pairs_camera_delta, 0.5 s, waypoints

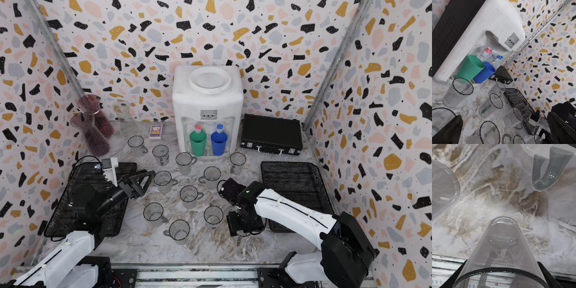R 94 302 787, -3 66 75, 98 -13 15, 70. L -233 100 749, 68 -57 45, 50 -7 -86, 98. Camera 872, 4 -65 -76

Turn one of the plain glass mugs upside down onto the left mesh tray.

R: position x=-25 y=-67 z=-90 rotation rx=+8.2 ry=-30.2 rz=+26.6 grip=-17 | L: position x=+32 y=+46 z=-69 rotation rx=-11.0 ry=+28.2 rz=+17.1
